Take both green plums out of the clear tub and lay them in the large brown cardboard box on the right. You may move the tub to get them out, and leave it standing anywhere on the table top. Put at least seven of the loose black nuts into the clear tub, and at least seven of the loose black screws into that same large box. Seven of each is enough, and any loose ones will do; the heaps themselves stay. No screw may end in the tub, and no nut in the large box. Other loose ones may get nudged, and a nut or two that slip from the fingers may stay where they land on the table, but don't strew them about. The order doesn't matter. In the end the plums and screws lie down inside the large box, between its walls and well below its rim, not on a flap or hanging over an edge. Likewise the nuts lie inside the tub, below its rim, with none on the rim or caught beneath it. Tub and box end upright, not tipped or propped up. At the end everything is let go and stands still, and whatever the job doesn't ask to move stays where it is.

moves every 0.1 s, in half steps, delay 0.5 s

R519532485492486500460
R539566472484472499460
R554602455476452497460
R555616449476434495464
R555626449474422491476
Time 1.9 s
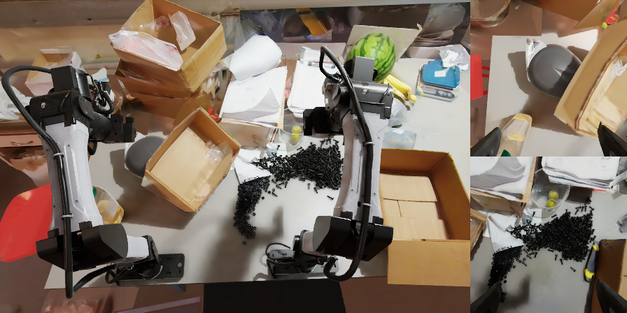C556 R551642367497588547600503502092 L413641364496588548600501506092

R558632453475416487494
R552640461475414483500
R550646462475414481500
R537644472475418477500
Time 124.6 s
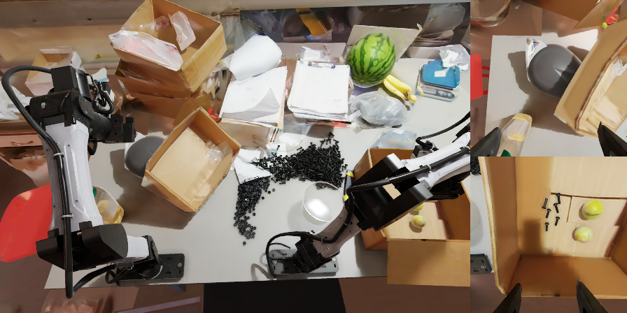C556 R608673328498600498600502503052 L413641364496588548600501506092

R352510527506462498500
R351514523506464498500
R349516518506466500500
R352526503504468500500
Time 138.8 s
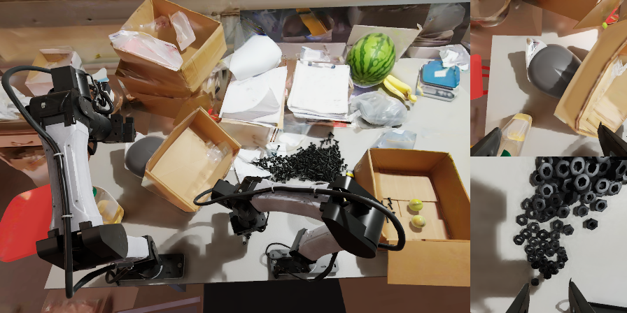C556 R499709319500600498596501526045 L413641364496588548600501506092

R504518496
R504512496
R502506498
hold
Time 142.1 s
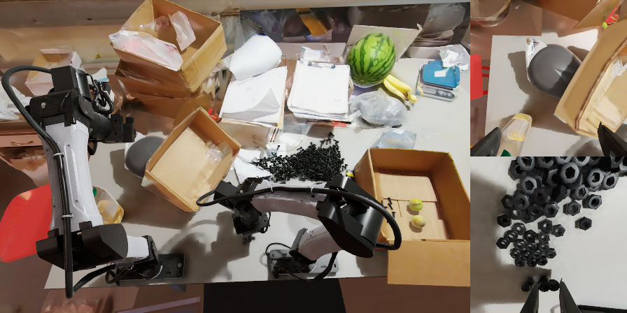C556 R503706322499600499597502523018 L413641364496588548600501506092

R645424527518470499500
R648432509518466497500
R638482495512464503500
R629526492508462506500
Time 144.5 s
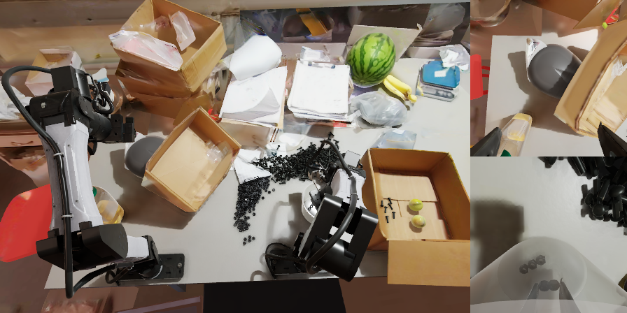C556 R560711339496599512596501529018 L413641364496588548600501506092

hold
R500498502502498500522
R500498502502498500522
R500498502502498500512
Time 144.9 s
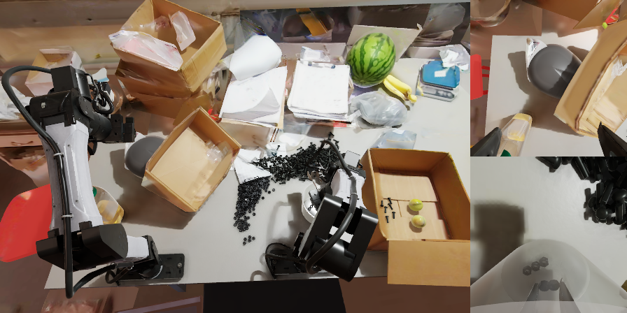C556 R559711339494599513596502529018 L413641364496588548600501506092

hold
hold
hold
R510442500506492496500
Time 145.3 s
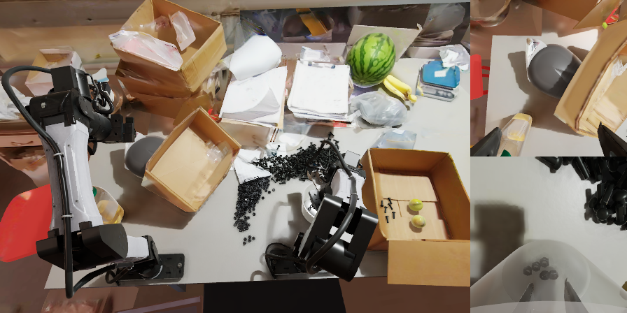C556 R559711339494599513596502529039 L413641364496588548600501506092

R520386501510486493500
R514340505511468489500
R504326508511450487500
R444378505505440488500
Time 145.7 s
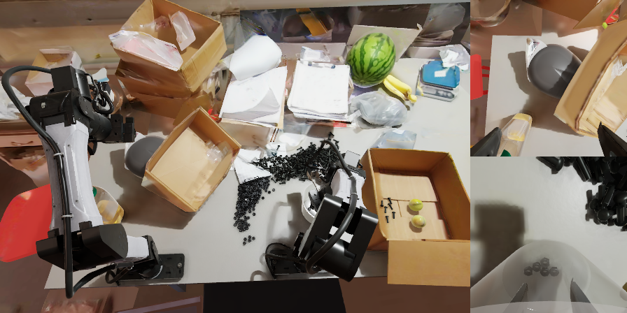C556 R559711340493599513595502530039 L413641364496588548600501506092

R393428513505436488500
R360494501494444492500
R356532493484460491500
R363552471483470489500
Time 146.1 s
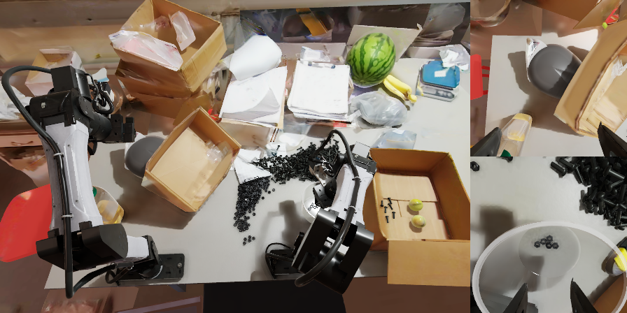C556 R559690336492599511591503541039 L413641364496588548600501506092

R370558457487474485500
R383558434493476486500
R394560421497476486500
R412562414497480484500
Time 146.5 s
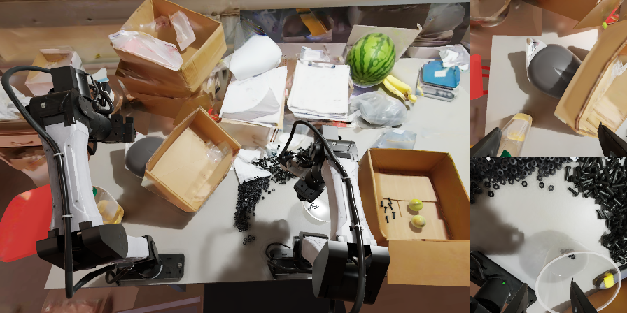C556 R536685337490599507563501577039 L413641364496588548600501506092

R422560418499484484500
R445556437501490486500
R460552454503494488500
R485542479504502490500
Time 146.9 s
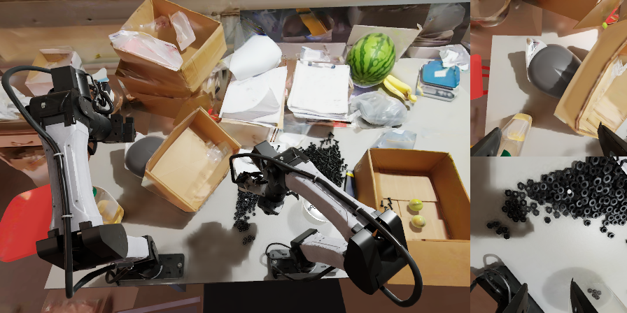C556 R512695327493600499537504593039 L413641364496588548600501506092

R498536494504506492500
R506522504506508492500
R508514504506506492500
R506506506506506494500
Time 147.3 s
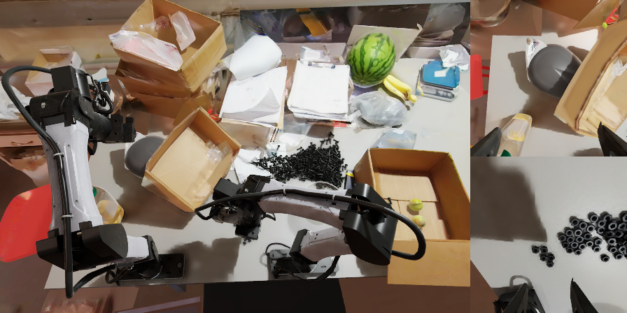C556 R499705313498600495521505598039 L413641364496588548600501506092

R506506506506504494500
R504504508506504494500
R504504508506504494500
R504504508504504496500
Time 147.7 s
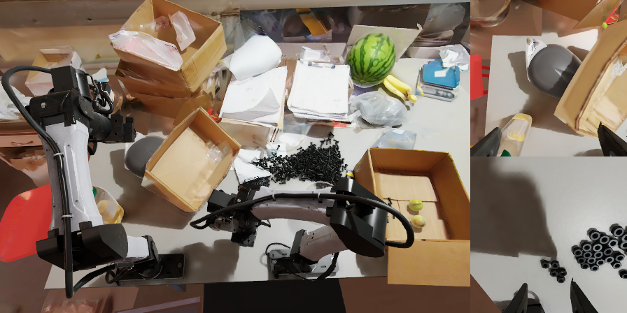C556 R498708312499600495522505597039 L413641364496588548600501506092

R504504508506504496500
R504504506506504496500
R504504506506504496500
R504502506504504496500
R504502508504504496500
R504502508506504496500
R504502508506504496500
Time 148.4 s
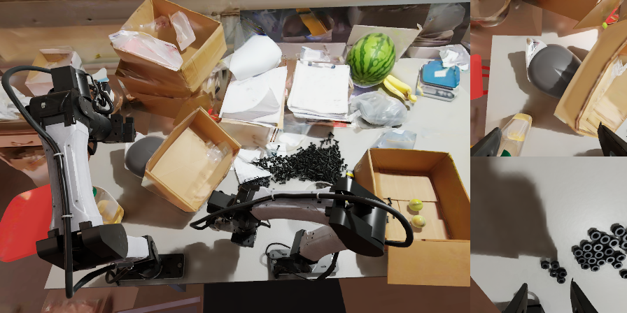C556 R499709312500600495523505597039 L413641364496588548600501506092

R504502508506504496500
R504502508504504496500
R504502508504504496500
R504502508506504496500
R504502508506504496500
R504502508506504494500
R504502508504504496500
R504502508504504496500
R504502508506504496500
R504502508506504496500
R504502508506504496500
R504516508506498496500
R504532508506494496500
R508538506504494494500
R512536507504496492500
R510526506504498492500
R508518506504502494500
R508512508504502494500
R506506508504502494500
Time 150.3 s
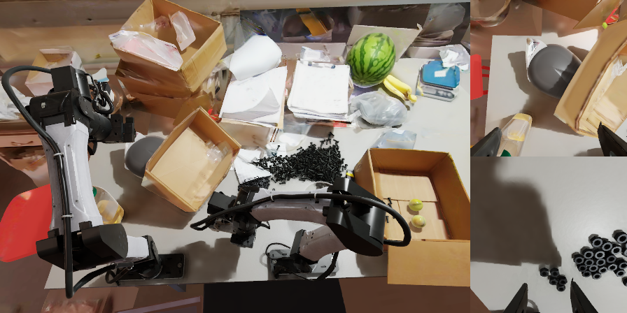C556 R498712312498600496522504598039 L413641364496588548600501506092

R506506508504502494500
R506504508506502494500
R506504508506502494500
R506504508506502496500
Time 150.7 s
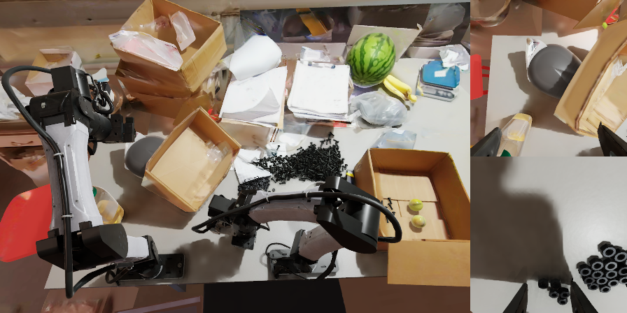C556 R498715312499600496521504598039 L413641364496588548600501506092

R506504508504502496500
R506504508504502496500
R504502508504502496500
R504502508506500496500
R504502508506500496500
R505502510506502494500
R506502508506502496500
R504502508506502496500
R504502508504502496500
R504502508504502496500
R504502508504502496500
R504502508506502496500
R504502508506502496500
R504502508504502496500
R504502506504502496500
R504502506
R504502506
R504502506
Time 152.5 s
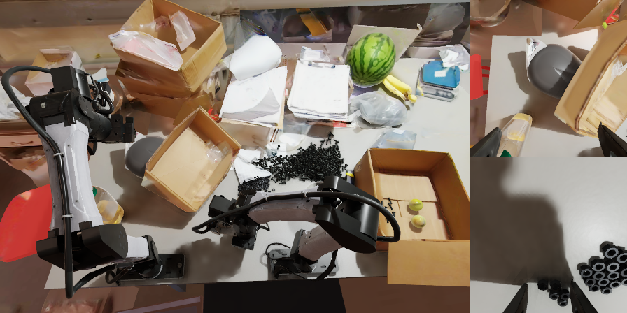C556 R499716312500600496521504598039 L413641364496588548600501506092

R504502506
R502502506
R502500504
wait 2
R500500502502500498495
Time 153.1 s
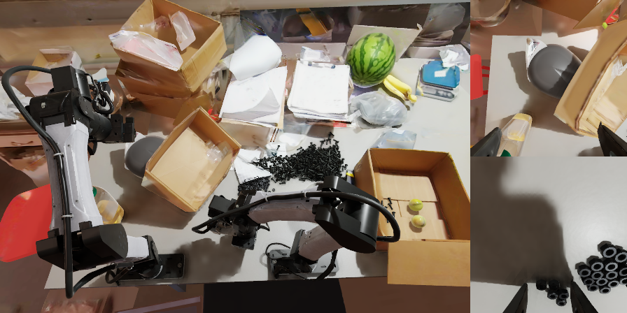C556 R499716313501600497521503598039 L413641364496588548600501506092

R500500502502500498495
R500500502500500500492
R498500500500500500492
R498500500500500500492
R498500500500502500492
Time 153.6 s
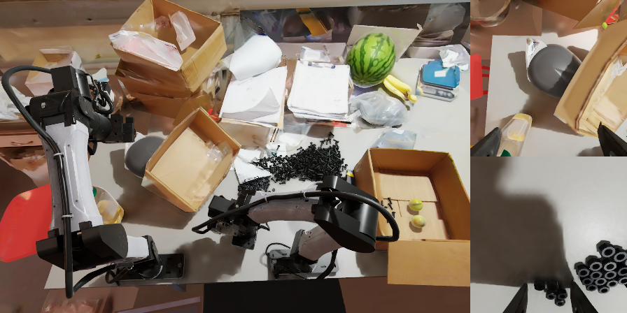C556 R499716313501600497521502598038 L413641364496588548600501506092

R498500498500502500492
R498500498500500500492
R498500498498500500492
R498500498498500500495
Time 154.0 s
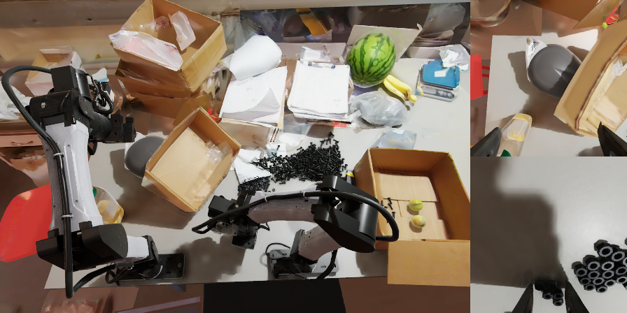C556 R500716313502600498521501598026 L413641364496588548600501506092

R498500498498500500495
R498500498500500500506
hold
hold
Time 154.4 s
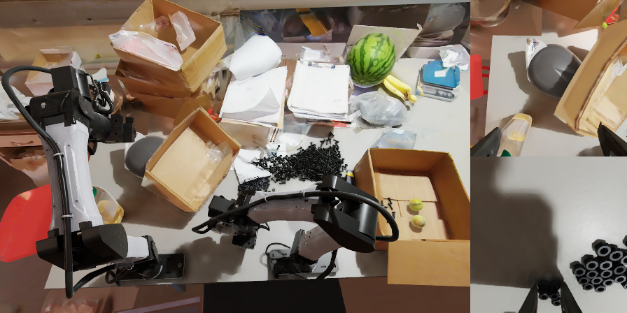C556 R500716314502600499521501598020 L413641364496588548600501506092

hold
hold
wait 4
R495452514500504508500
R493404528503508514500
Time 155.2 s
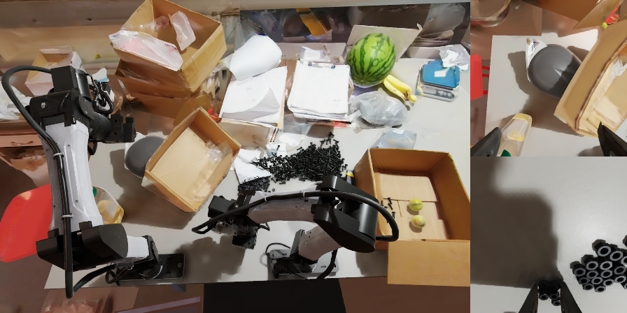C556 R500716314502600499521501598020 L413641364496588548600501506092

R519382563507514520500
R543388592511514525500
R583408598509512516500
R595416595509504512500
R604420583509500510500
R613422572511496511500
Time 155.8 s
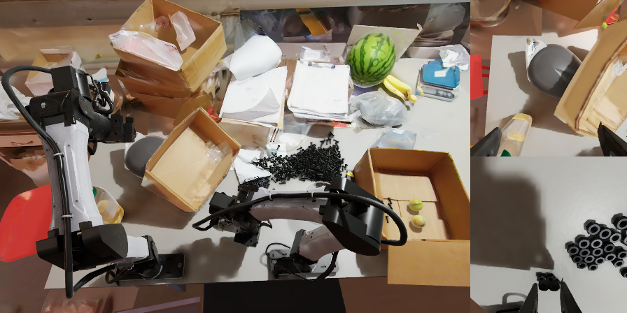C556 R502706317501600499527501596020 L413641364496588548600501506092

R626430548512494509500
R633434533514494509500
R640448511510492506500
R640458501508490506500
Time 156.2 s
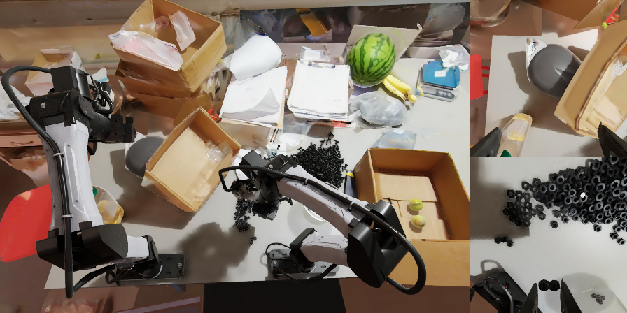C556 R519694332497600502545500589020 L413641364496588548600501506092

R621510490504492508500
R603558489503496512500
R548596494505496512500
R502614496501496512500
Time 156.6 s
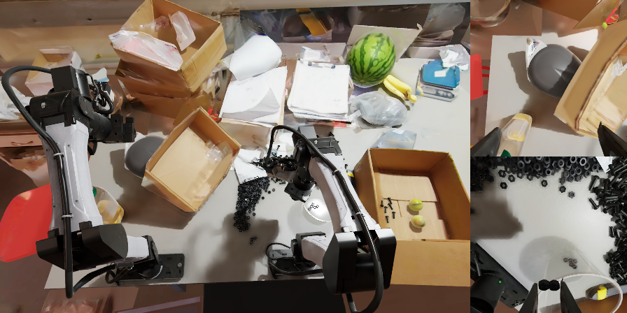C556 R544685338495600504556500583020 L413641364496588548600501506092

R476598497501496512500
R476582497501500510500
R480556497502500508500
R484540497500502506500
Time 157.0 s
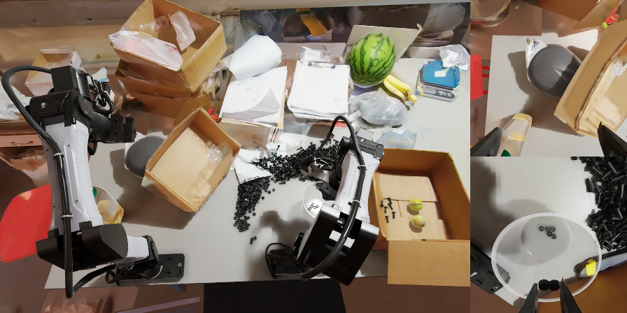C556 R563693337493600505562500579020 L413641364496588548600501506092

R488520497
R490510498
R492504498
R492502500
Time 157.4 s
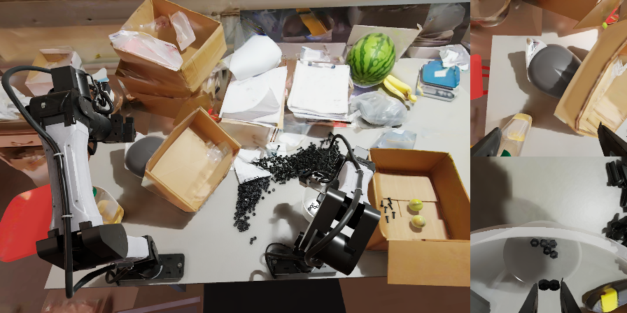C556 R562708337491599506561501580020 L413641364496588548600501506092

R492502498
R492502498
R492502498
R492502498
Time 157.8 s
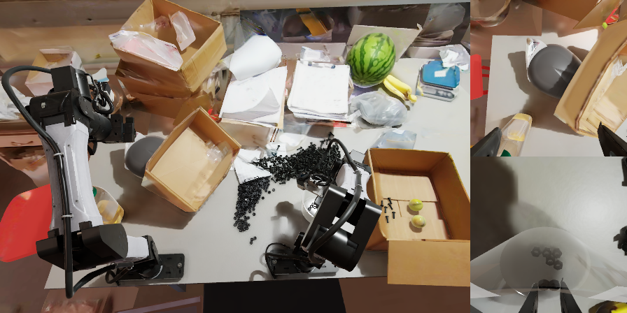C556 R561710337490599505561502579020 L413641364496588548600501506092

R492502498
R494500500
hold
hold
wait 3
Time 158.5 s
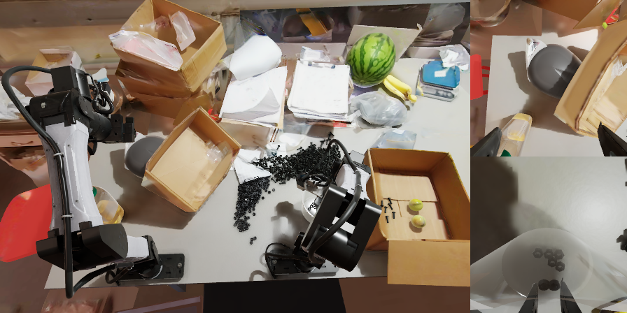C556 R560711337489599505561503579020 L413641364496588548600501506092

hold
R502500500500500500516
R502500500500500500516
R502500500500500500508
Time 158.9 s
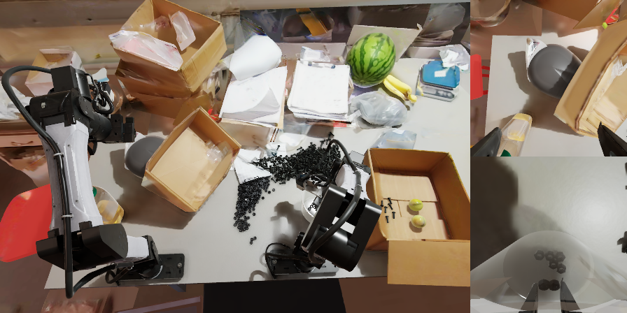C556 R560711337488599505561503579020 L413641364496588548600501506092

hold
hold
hold
R512444505508502498500
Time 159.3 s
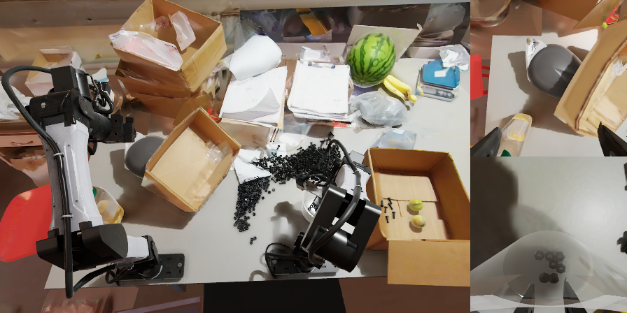C556 R560710337489599506561503579035 L413641364496588548600501506092

R524390509514506497500
R533342516522514497500
R533326518524516499500
R517370557520520507500
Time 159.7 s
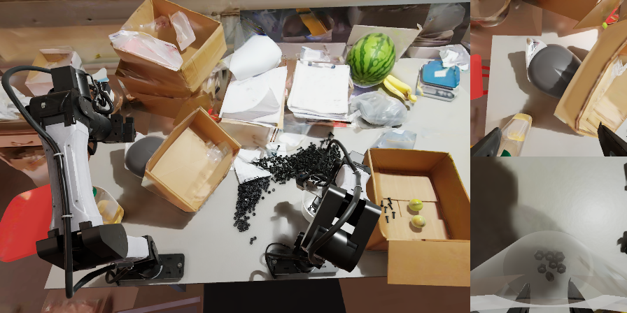C556 R560710337488599506561503579035 L413641364496588548600501506092

R507412608519524511500
R489480640515528517500
R476522653511532519500
R472544655509534518500
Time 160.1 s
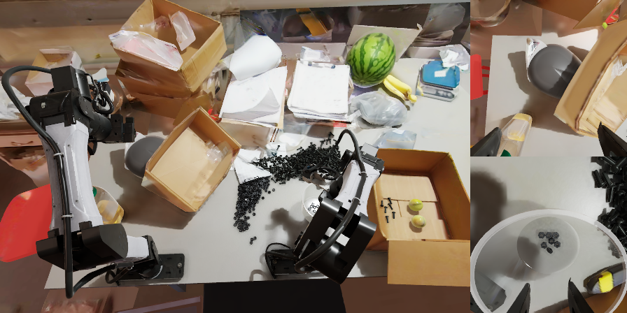C556 R562690335487599510568501574035 L413641364496588548600501506092

R472548653509534518500
R474548653509534516500
R472548653507534516500
R477544645507532514500
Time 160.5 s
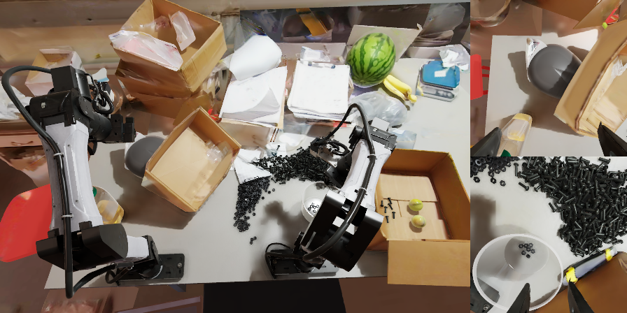C556 R563684355485596522573496568035 L413641364496588548600501506092

R481544637507532512500
R484540611505526510500
R485538591506522508500
R488544547498516504500
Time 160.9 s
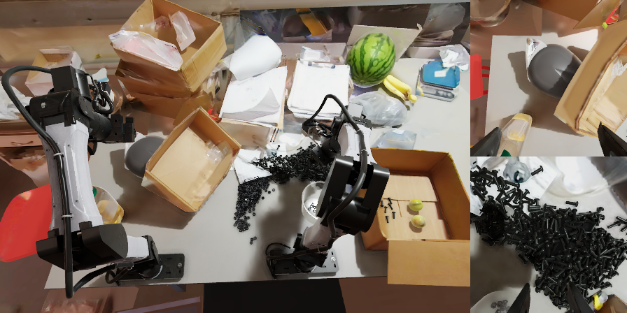C556 R559695381482594531582497557035 L413641364496588548600501506092

R487550515492510504500
R494536506494506502500
R498526502494504500500
R498520498494502498500
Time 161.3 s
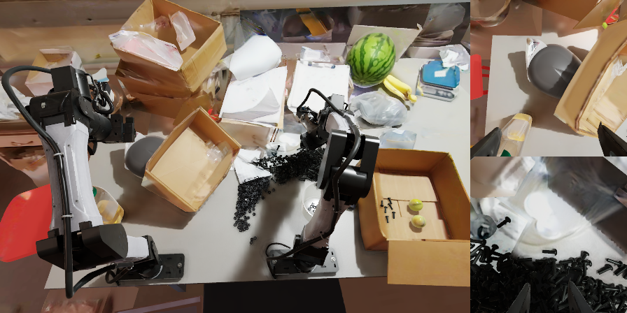C556 R555704399481591536588500547035 L413641364496588548600501506092

R498518498
R498518498
R498518498
R498518498
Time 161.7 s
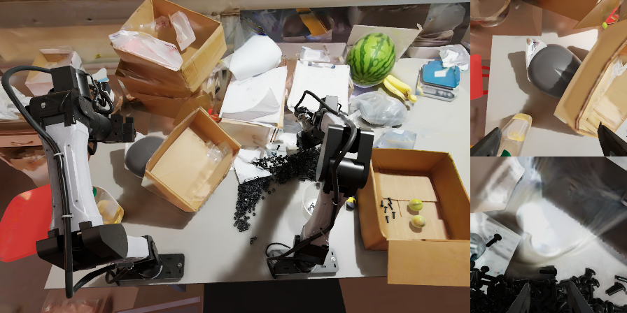C556 R554707401480591536590502544035 L413641364496588548600501506092

R498518498
R498516498
R502510500
R502504500
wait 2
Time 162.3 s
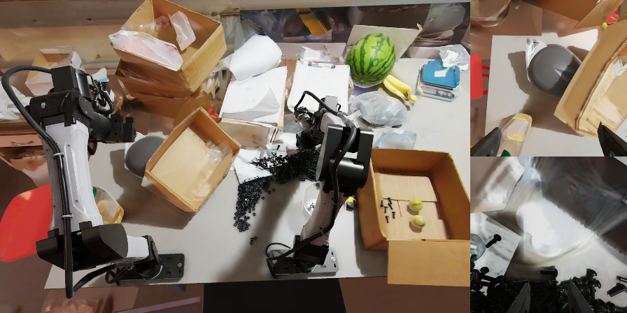C556 R554709401481592535590502544035 L413641364496588548600501506092

R500514504
R498528508
R496536504
R496536496
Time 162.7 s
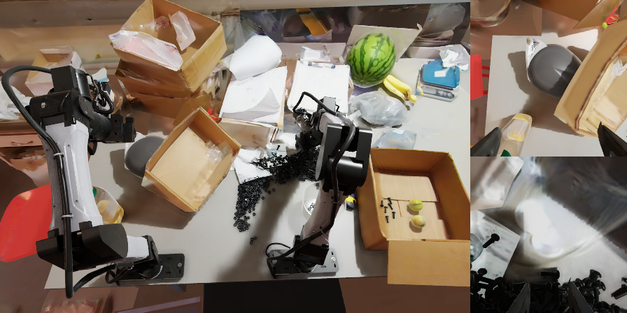C556 R554710401481592534590502543035 L413641364496588548600501506092

R498524496
R500516498
R500510500
R500506498
R500506498
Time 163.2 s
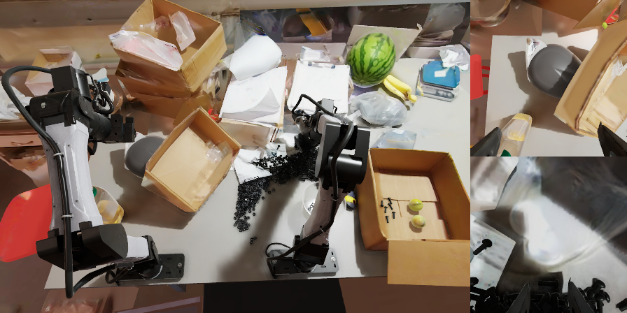C556 R553714402481592534590502544035 L413641364496588548600501506092

R500506498
R500506498
R500506498
R500506498
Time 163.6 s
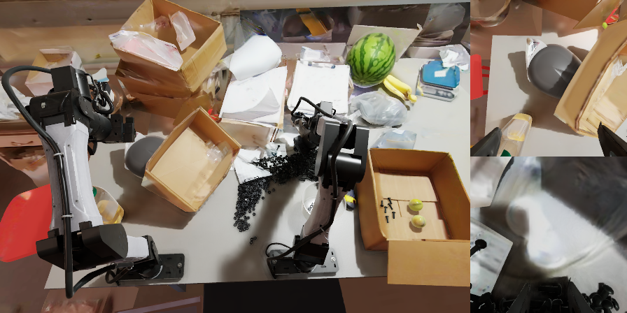C556 R553715402482592534590502543035 L413641364496588548600501506092

R500504498
R500504496
R500504496
R500504496
R502504496
R502502496
R502502496
R502502496
R502502496
R502502496
R502502496
R502502496
R502502496
R502502498
R502502498
R500502498
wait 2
R502502498500502500495
R502502498500502500495
R502502498500502500492
R502502498498502500492
R502500498500500500492
R504500498500500500492
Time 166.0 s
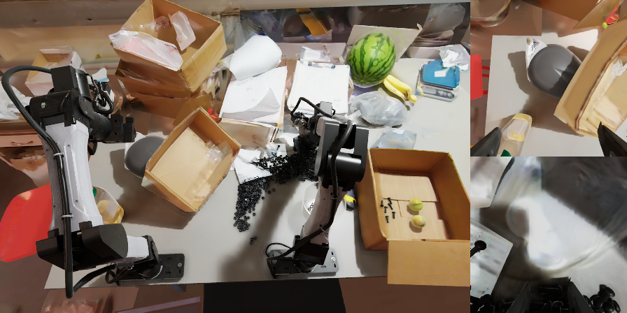C556 R553716402482592535590502544032 L413641364496588548600501506092

R504500498500500498495
R502500498500500498495
R502500498500500498506
R504500498
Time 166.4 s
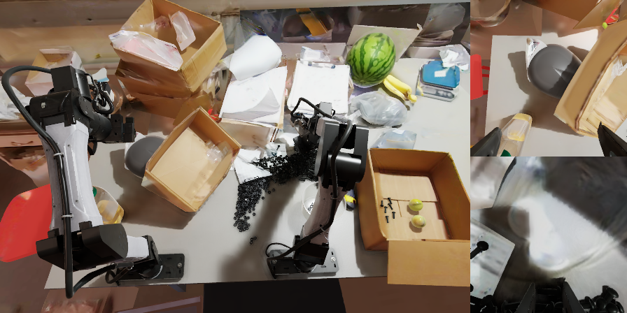C556 R552716402480592535590503543024 L413641364496588548600501506092

R504502498
R504500498
R504500498
R504500498
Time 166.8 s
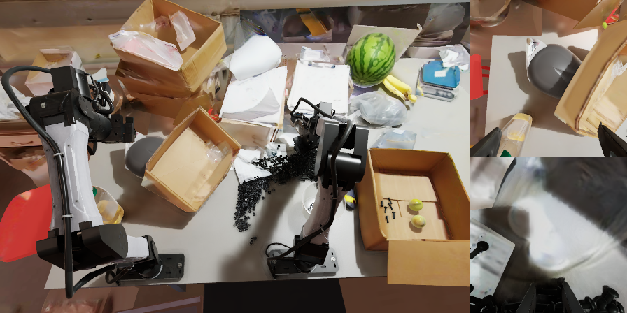C556 R552716402480592535590503543024 L413641364496588548600501506092

R504500498
R504500498
hold
R518442495504504496500
R534384492508508494500
R543336474506514492500
R554308471509518488500
R559302475515518487500
R566312463513516487500
R591352442509518486500
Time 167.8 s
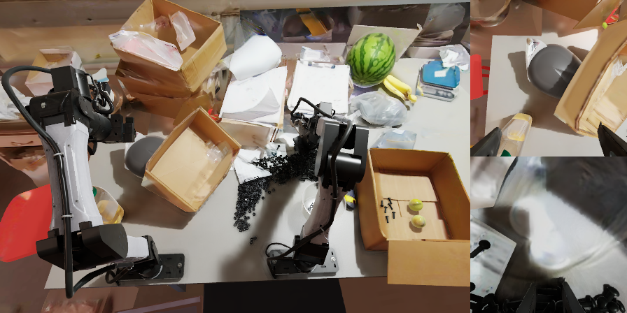C556 R552713399480593531590505543024 L413641364496588548600501506092

R610382431509518486500
R620410420505514486500
R624420416505510486500
R624434416503506486500
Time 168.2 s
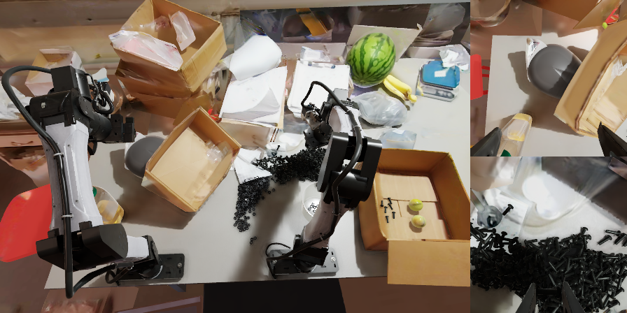C556 R560690387487596525594504533024 L413641364496588548600501506092

R626444416501504488500
R627444412499504488500
R627446412497504488500
R627462410495504488500
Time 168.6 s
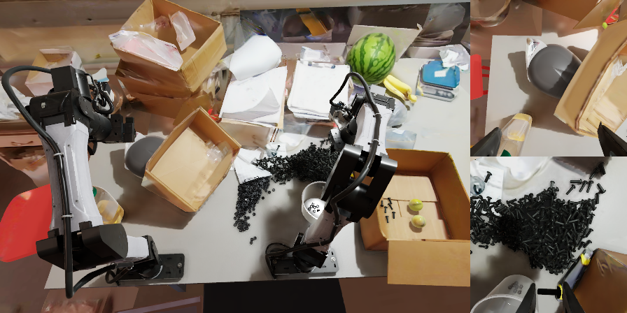C556 R581679369492598518598505517024 L413641364496588548600501506092

R627474408493504488500
R596538427488508493500
R563598447484510497500
R525628479486508499500
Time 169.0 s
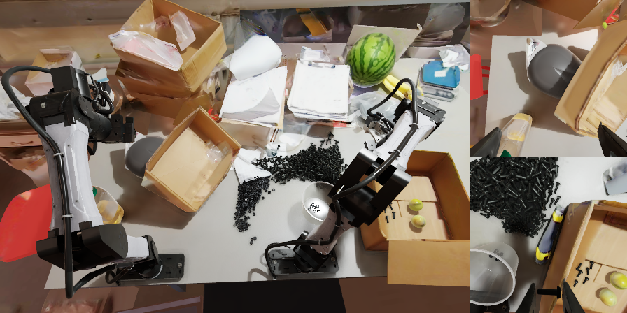C556 R600674351495599512600504507024 L413641364496588548600501506092

R502630496486508503500
R498600502492508500500
R500578504496508498500
R502550508
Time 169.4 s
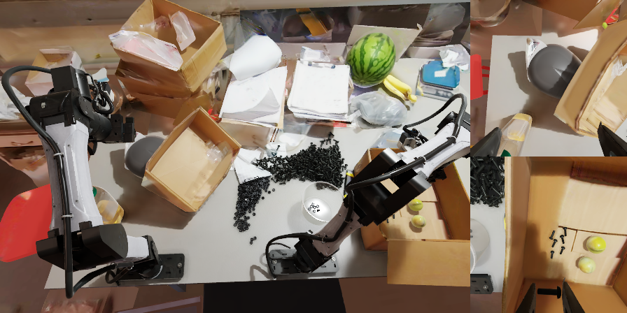C556 R614680340498600506600502500024 L413641364496588548600501506092

R503534510
R503514512
R503502514
R505494516
